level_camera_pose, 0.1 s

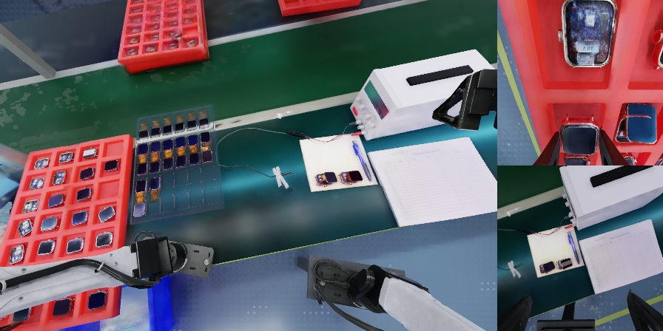R 308 250 171, 8 88 46, 99 -1 -16, 92. L -577 511 -145, 2 100 1, -16 -1 99, 36. Camera 547, -7 92 38, 100 7 0
R577562293508588546599499484092 L356628214502600501484499599036

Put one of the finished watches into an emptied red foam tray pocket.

L356628214502600501484499599026
